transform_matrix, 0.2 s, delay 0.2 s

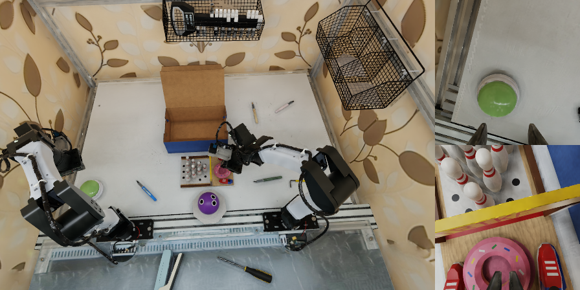R 222 -70 47, 9 54 -84, 97 -26 -6, 8. L 198 456 144, 16 6 -99, 34 -94 0, 38. Camera -141 -33 889, 48 -2 -88, -6 -100 -1
right matrix: 0.245 0.965 0.092 0.222 0.801 -0.255 0.541 -0.070 0.546 -0.059 -0.836 0.047; gripper: 0.008
left matrix: 0.926 0.342 0.159 0.198 0.337 -0.940 0.060 0.456 0.170 -0.002 -0.985 0.144; gripper: 0.038

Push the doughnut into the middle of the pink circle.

right matrix: 0.449 0.871 0.197 0.212 0.752 -0.488 0.443 -0.055 0.482 -0.051 -0.875 0.057; gripper: 0.000
